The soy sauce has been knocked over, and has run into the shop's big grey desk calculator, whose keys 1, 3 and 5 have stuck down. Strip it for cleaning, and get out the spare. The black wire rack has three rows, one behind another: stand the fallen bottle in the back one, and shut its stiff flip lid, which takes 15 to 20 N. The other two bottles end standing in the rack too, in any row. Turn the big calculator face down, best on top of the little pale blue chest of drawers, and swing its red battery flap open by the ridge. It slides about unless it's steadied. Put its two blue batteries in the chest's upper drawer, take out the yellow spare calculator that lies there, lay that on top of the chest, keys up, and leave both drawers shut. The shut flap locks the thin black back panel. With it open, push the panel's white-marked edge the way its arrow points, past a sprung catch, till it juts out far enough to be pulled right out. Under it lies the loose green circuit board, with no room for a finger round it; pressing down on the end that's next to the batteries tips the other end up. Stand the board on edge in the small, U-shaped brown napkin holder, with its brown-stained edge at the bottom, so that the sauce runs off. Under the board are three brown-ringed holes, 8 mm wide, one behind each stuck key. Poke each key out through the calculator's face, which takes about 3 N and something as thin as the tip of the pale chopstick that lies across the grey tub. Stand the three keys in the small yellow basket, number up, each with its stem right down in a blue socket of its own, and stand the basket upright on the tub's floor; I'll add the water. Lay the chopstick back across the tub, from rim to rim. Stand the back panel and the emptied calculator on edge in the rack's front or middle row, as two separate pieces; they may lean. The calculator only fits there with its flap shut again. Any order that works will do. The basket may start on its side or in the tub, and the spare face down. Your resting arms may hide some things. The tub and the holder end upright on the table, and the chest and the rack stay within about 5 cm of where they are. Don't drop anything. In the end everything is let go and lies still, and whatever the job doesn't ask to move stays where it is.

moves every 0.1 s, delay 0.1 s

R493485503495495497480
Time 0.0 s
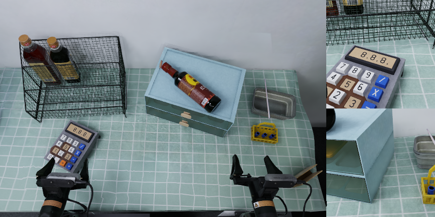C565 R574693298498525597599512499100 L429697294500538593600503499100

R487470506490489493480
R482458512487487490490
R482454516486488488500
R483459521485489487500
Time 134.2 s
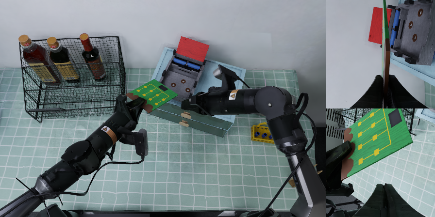C565 R516645319427564523568570520000 L488655326552528581505593465002

R492472460491508517500 L496504458504514485499
R493473467494506515500 L499503467504511488499
R493474465493507516500 L504502468504512487499
R494476461491508517500 L508502466505514486499
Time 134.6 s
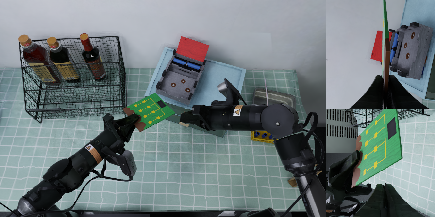C565 R515643309422559522561579504000 L486655314565516574513594468002

R495477457488508518500 L514502463506517485499
R496477459489507518500 L516501466506516486499
R497478467492506515500 L513499475505513489499
R497479479497504511500 L507495480506509488499
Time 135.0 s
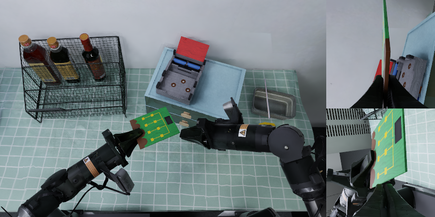C565 R515642298417553520551585486000 L489656303578501563521593472002

R497480489501502508500 L503493482507507487499
R497481493503501507500 L501494485507505487499
R497481494504500506500 L498494489506502488499
R497481494504500506500 L496495492505500490499
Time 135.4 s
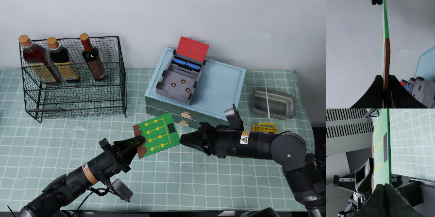C565 R515642295416551520548586481000 L490652297581485556532592479002

R497480493504500506500 L494497495504499492499
R498483495504500505500 L494498496504499493499
R499487497503500504500 L494498496504499493499
R499492499 L495499497503499494499
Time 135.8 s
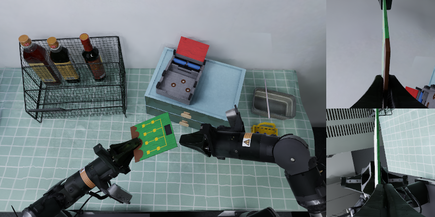C565 R514639294414547521544588482000 L488649295579474555540590486002

R500496500 L497502499501499496499
L499504500
L500505500
L501506501
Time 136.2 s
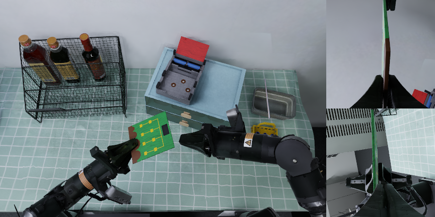C565 R514637294414545522543589483000 L487648294578469555544589489002

L501506501
L500505501
L500503500
hold
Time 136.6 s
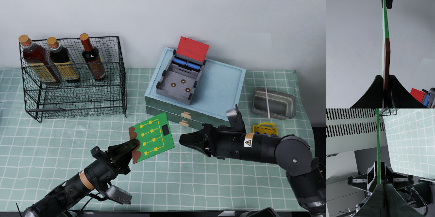C565 R514637294414545522543589484000 L487649295577469555544589488002

hold
hold
R496502499500500500530
R493503499501500500530
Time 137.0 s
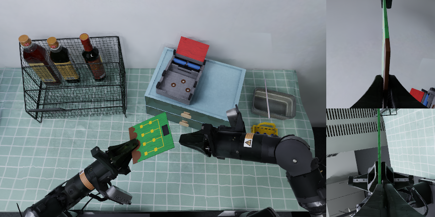C565 R514637294414545522543589484005 L487650295577469555544589488002

R494503500501501500520
R497504502
R493509504
R488513505
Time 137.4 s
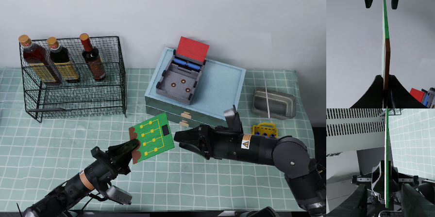C565 R512636293413544522541590486029 L487650295577469555544589488002

R486514507
R490514508498501498500
R491514507498501498500
R492514506498501498500
